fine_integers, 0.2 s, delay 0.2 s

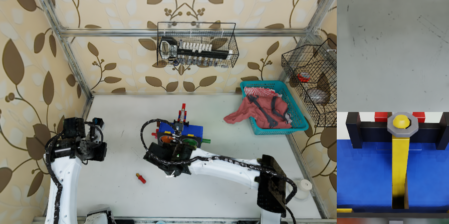R 290 28 195, 84 -13 -53, -15 -99 0, 8. L 241 332 213, 46 -7 -89, -14 -99 0, 27. Camera -120 54 893, 63 2 -78, 1 -100 -2
28993,2850,19511,26822,-2040,14782,801,24113,33154,21282,30096,-2155,7408,2730

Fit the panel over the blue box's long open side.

28830,2649,19274,26587,-1900,15242,0,24120,33134,21291,30093,-2164,7439,2808
